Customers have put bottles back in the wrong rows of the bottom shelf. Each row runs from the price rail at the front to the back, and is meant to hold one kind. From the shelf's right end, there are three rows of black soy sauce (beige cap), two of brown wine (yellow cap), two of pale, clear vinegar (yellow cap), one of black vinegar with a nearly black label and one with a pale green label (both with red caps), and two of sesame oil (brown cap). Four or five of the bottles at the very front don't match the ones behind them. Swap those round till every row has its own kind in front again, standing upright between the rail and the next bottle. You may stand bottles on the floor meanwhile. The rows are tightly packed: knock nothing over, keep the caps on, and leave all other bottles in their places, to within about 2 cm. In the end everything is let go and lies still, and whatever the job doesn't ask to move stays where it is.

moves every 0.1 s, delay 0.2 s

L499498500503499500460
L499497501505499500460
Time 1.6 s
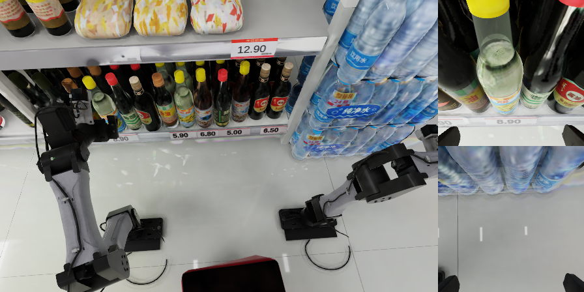C562 R648678329496589546600502505092 L410656357495556583600500505092

L498493501511498500478
L497486502517497501500
L496479503523496502500
L494472506526495502500
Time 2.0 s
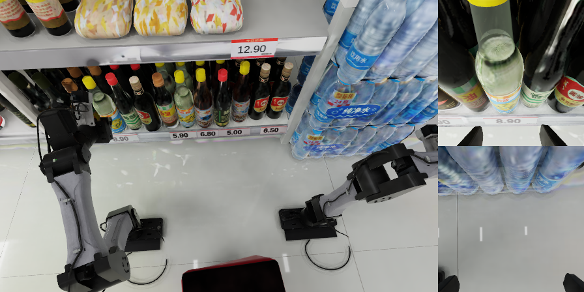C562 R648678329496589546600502505092 L410658356495555584600500506052

L493470507528494503500
L491468508529494503500
L491467506530493503500
L490464505531493504500
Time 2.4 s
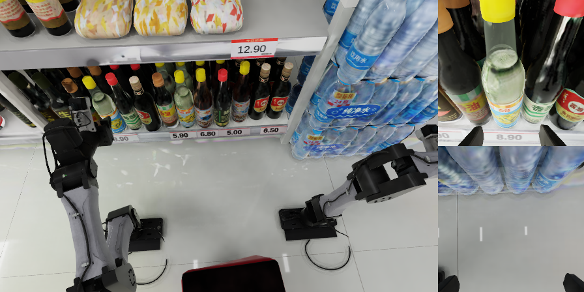C562 R648678329496589546600502505092 L410656357491538592600500509051

L490463504531493505500
L491461503531493505500
L492461502530493505500
L493461501530493505500
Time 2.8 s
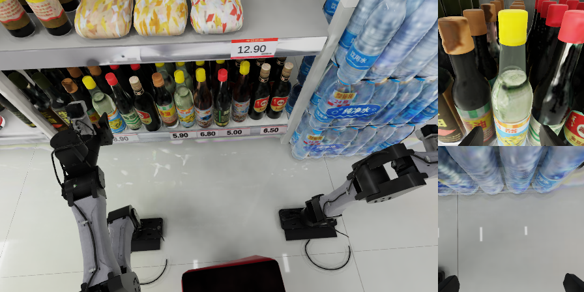C562 R648678329496589546600502505092 L407653358485516598599500515051

L494463498527494505500
L495465496524494504500
L496468495518495503500
L498474494514497502500
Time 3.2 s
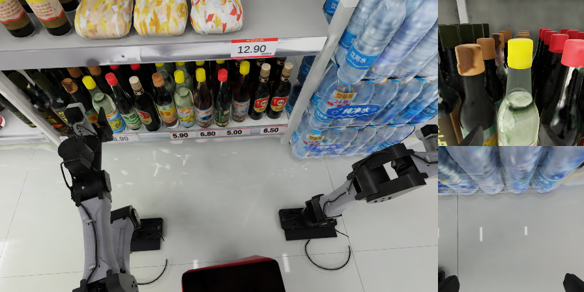C562 R648678329496589546600502505092 L406649360481496598598500519051

L498481495510497502500
L499486495507498501500
L499490496506498500500
L499492496504499500500
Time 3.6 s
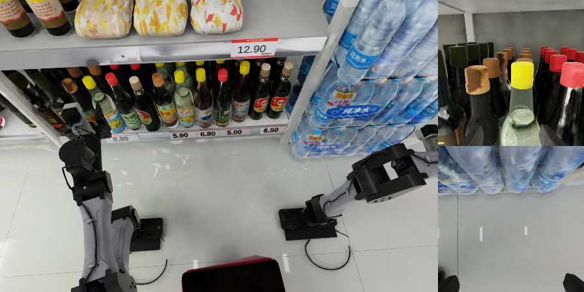C562 R648678329496589546600502505092 L405644360479486597598501522051

L500495497503500500500
L500498499
hold
hold
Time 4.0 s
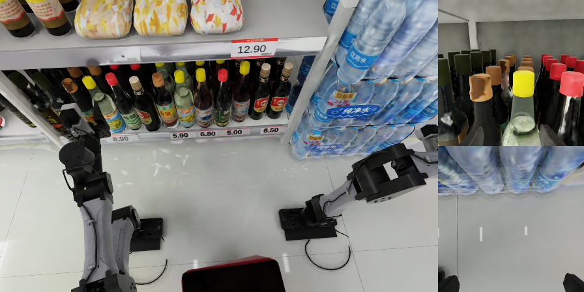C562 R648678329496589546600502505092 L405641359478482596597500523051

hold
L500502508
L501502516
L501501525
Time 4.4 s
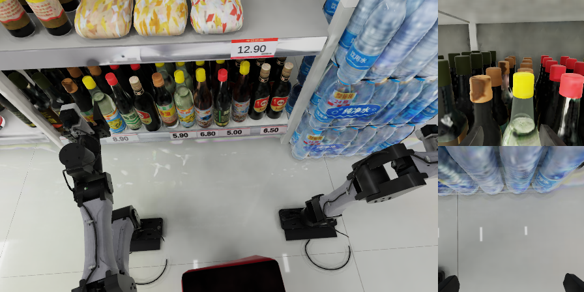C562 R648678329496589546600502505092 L405641359478481596597500522051

L500503532
L499498525
L498489519503498502500
L499483516505498502500
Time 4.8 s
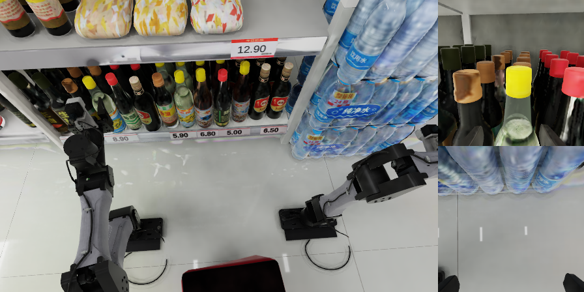C562 R648678329496589546600502505092 L406645367479485597598499521051

L500480515506499503500
L499480513505499503500
L499482511505499503500
L500483510504499503500
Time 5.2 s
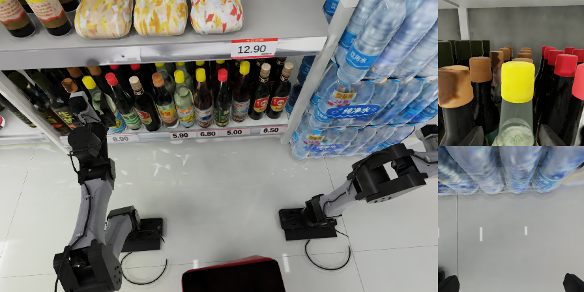C562 R648678329496589546600502505092 L405647372478486597598498522051

L501482511504500503500
L501484511503500503500
L500485512503499503500
L501486510503499502500
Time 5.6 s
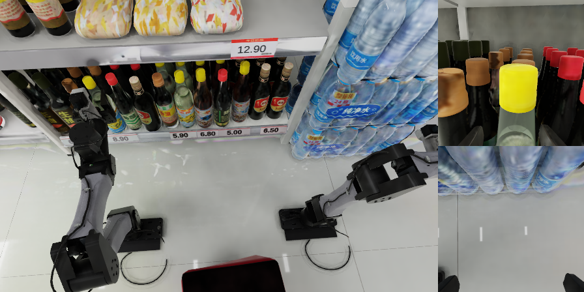C562 R648678329496589546600502505092 L405646375478485596597498522051

L501486507503500502500
L500485504503500503500
L500485503503500503500
L500486503502500503500
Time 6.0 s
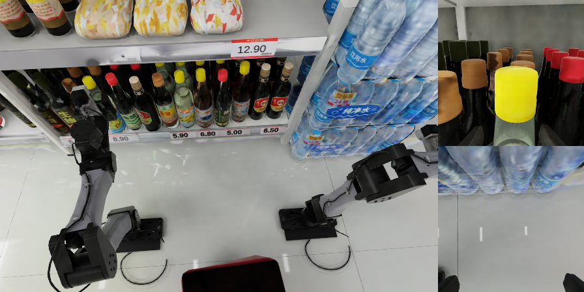C562 R648678329496589546600502505092 L405646377478485596597498522051

L501487503502500503500
L500490503
L500497502
hold
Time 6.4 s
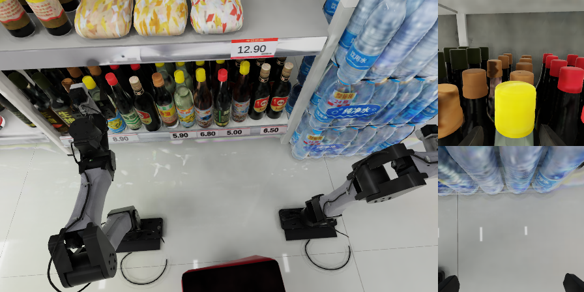C562 R648678329496589546600502505092 L405643377478482596597499522051

hold
hold
hold
L502500500500500499460
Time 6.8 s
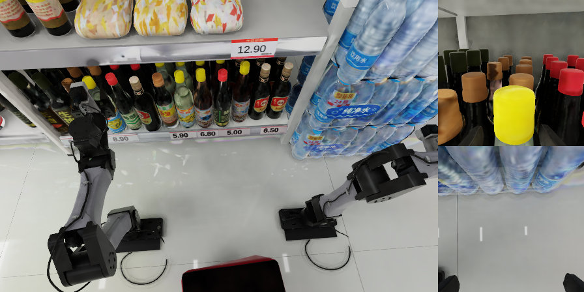C562 R648678329496589546600502505092 L404643378478482596597500523051

L503500501500500499460
L502500501500500499468
L501500500500500499469
L501500500500500499469
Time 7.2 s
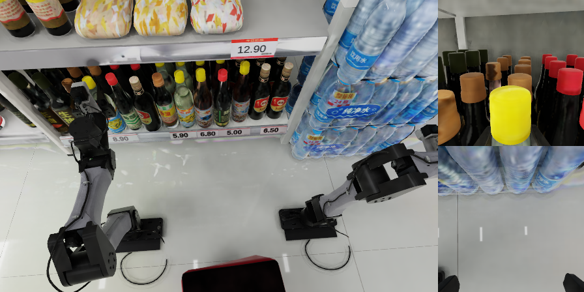C562 R648678329496589546600502505092 L405643378478482596597501523031

hold
L501491500
L501483500
L501469500
L500456498
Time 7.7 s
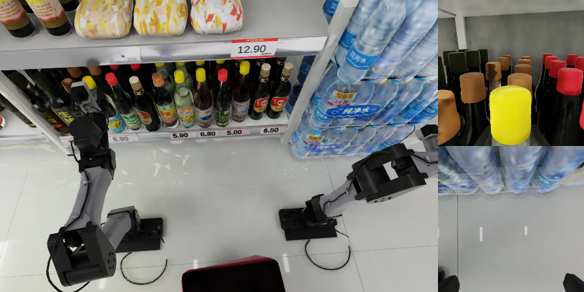C562 R648678329496589546600502505092 L405643378478483596597501523031

L500456496505500500490
L501457493510500500490
L501456490513500501490
L501456490514500501490
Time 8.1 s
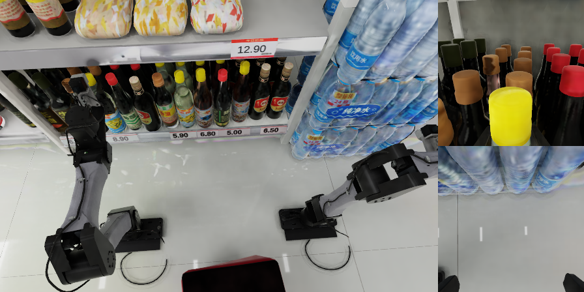C562 R648678329496589546600502505092 L405643380478495597597502522031

L501456490514500501490
L501456490515500502490
L501457490515500502490
L502457490515500502490
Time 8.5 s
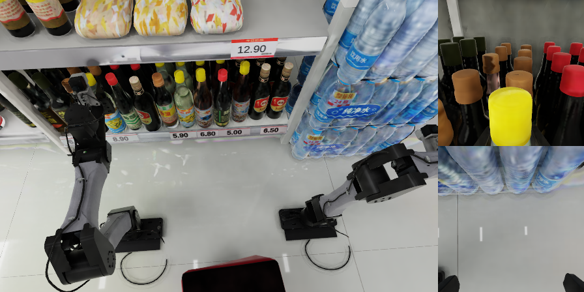C562 R648678329496589546600502505092 L405643381478496597597501522031

L502458490515500502490
L502461491515500502490
L501467491513500502490
L501473494511500502490
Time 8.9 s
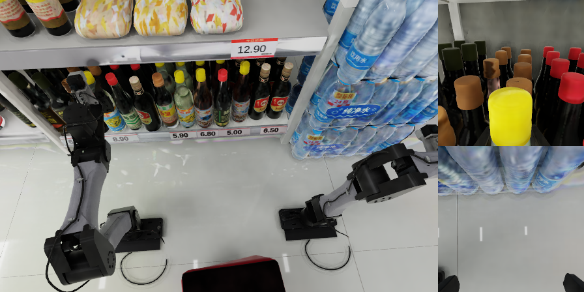C562 R648678329496589546600502505092 L405640380478494597597501522031

L500479496509500502490
L501484498507500501490
L501489498505500501490
L501490499505500501490
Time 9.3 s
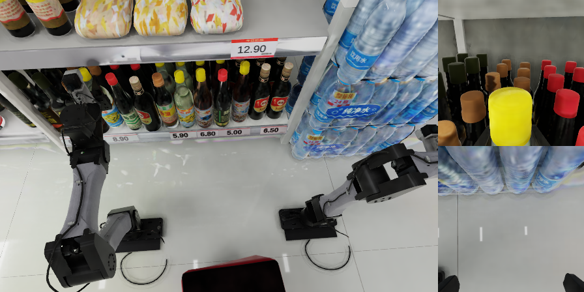C562 R648678329496589546600502505092 L405635379478488597597500522031

L500490499505500501490
L500490498505500501490
L500490498505500501490
L500490499505500501490
L500490499505500501490
L500490499505500501490
L500490499505500501490
L501490499505500501490
L501490499505500501490
L501489489505500501490
L501488479505500501490
L502487465505500501490
L503492455
L502505464
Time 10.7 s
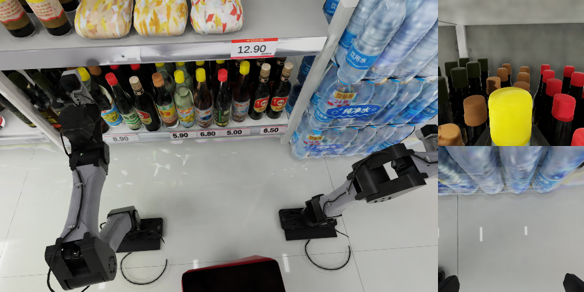C562 R648678329496589546600502505092 L406631376478484596597500523031

L504519470493503499490
L507530476489505498490
L507537482487505498490
L520540489488509498490
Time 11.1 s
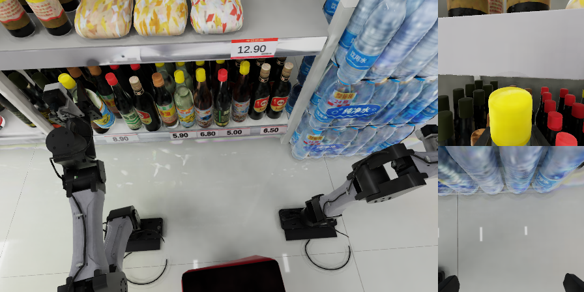C562 R648678329496589546600502505092 L406621359476472593597500525031

L532542498488512498490
L539544503488514498490
L542544508488514499490
L537543510489510500490
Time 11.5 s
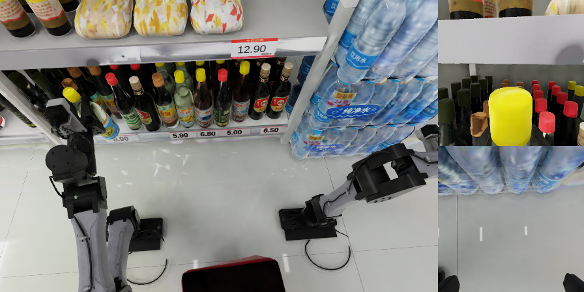C562 R648678329496589546600502505092 L413623351484474595599500517031

L534542513490507501490
L523537513491502502490
L523534512493501503490
L526530510495502504490
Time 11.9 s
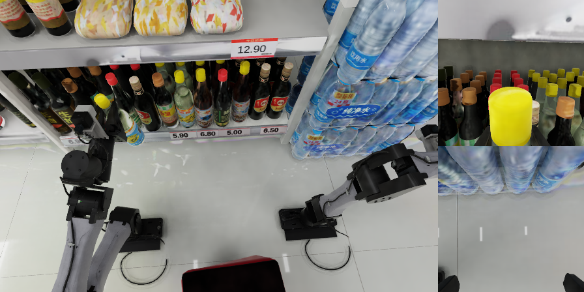C562 R648678329496589546600502505092 L429630351503478598600497496031

L533529510496505504490
L528524510497504503490
L529522510498504503490
L533523511499505504490
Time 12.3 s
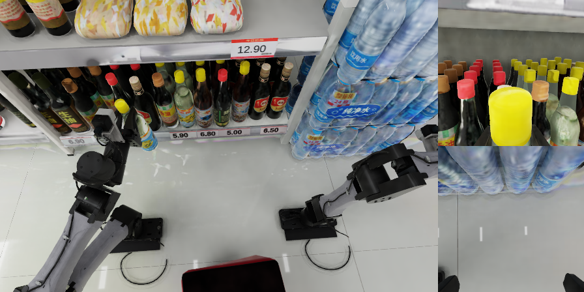C562 R648678329496589546600502505092 L439636352511481598599497488031

L541526510498508504490
L534525509498507504490
L535525508498507504490
L537525507499508504490
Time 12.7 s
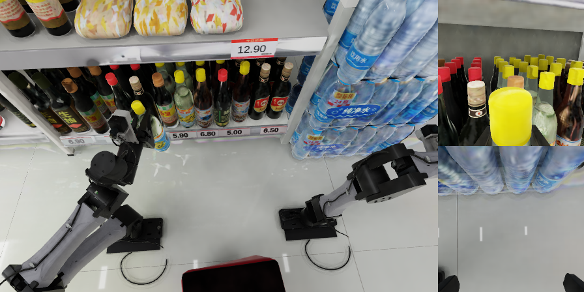C562 R648678329496589546600502505092 L449639353519482596598497480031

L544524506500510503490
L538523505500509503490
L537523504499509503490
L539523503500510503490
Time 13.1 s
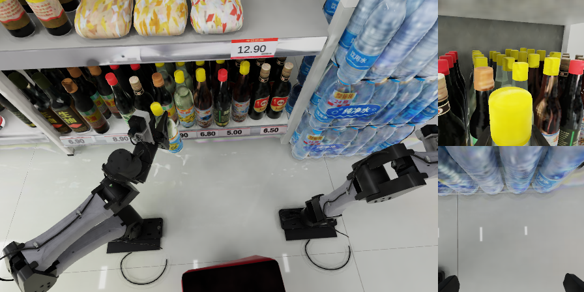C562 R648678329496589546600502505092 L461643355528483595596498471031

L546524503500512503490
L539523502500510503490
L539524500500511503490
L541523499500513503490
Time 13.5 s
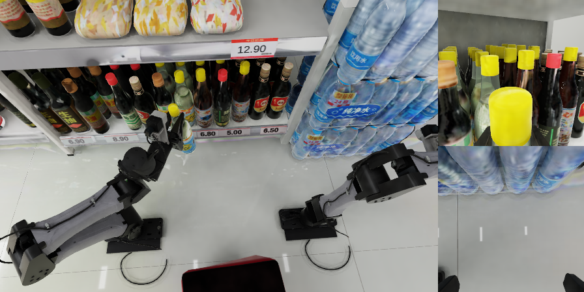C562 R648678329496589546600502505092 L472647356536484592593498464031

L548524499500515503490
L542523497500514503490
L540525496500514502490
L539525495501514500490
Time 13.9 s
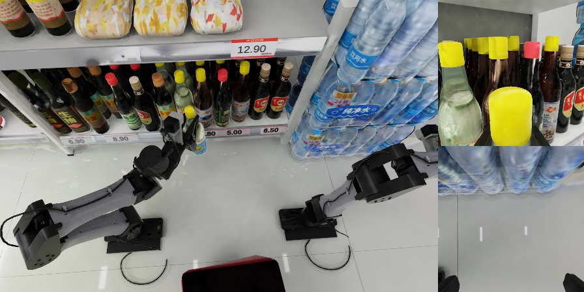C562 R648678329496589546600502505092 L483652358544486589590500456031

L540526496501514499490
L533534494501513500490
L523536493501510500490
L514533492501508499490
